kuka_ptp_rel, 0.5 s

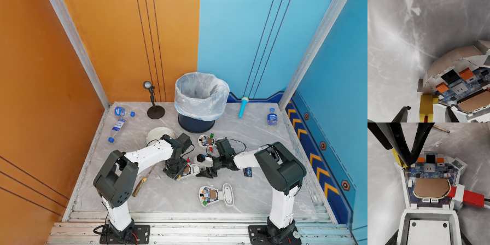R joints 29 113 50 7 -49 -48, 280 -5 13, -4 84 -54, 100 5 0, 54. L joints -38 103 70 -57 7 -89, 236 91 47, -8 -11 -99, 78 -63 1, 39. Camera -123 51 882, 63 1 -77, 1 -100 -1

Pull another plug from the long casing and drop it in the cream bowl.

R: PTP_REL {A1 -0.13, A2 0.04, A3 0.09, A4 -0.14, A5 -0.08, A6 -0.16}
R: GRIP(12.5)
L: PTP_REL {A1 -0.06, A2 -0.12, A3 -0.04, A4 0.06, A5 -0.05, A6 -0.04}
L: GRIP(0.0)
